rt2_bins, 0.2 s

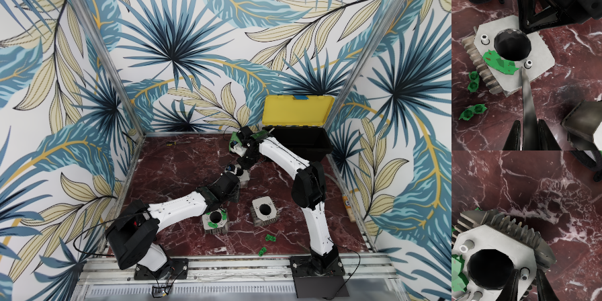R 414 -43 108, 15 14 -98, 66 -75 -1, 19. L 288 14 118, 56 -41 -72, -35 -91 24, 17. Camera -102 69 880, 62 -2 -78, -2 -100 1

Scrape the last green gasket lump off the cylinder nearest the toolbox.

0 128 128 128 129 128 128 255 127 128 128 129 129 128 255
